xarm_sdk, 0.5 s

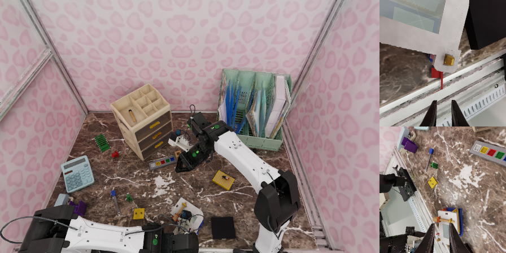R 267 -9 215, -15 61 -78, 67 -52 -53, 22. L 34 -36 64, 14 -38 -92, -32 -89 32, 21. Camera -103 -57 912, 63 2 -77, 1 -100 -1
right.set_servo_cartesian([266.6, -9.2, 214.7, -145.6, -19.0, 39.7])
right.set_gripper_position(193)
left.set_servo_cartesian([33.7, -36.5, 63.6, 160.7, -14.2, -15.0])
left.set_gripper_position(182)

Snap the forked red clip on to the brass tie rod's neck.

right.set_servo_cartesian([266.5, -9.5, 214.4, -145.6, -19.0, 39.7])
right.set_gripper_position(194)
left.set_servo_cartesian([37.7, -42.6, 37.3, 161.5, -14.0, -15.3])
left.set_gripper_position(187)
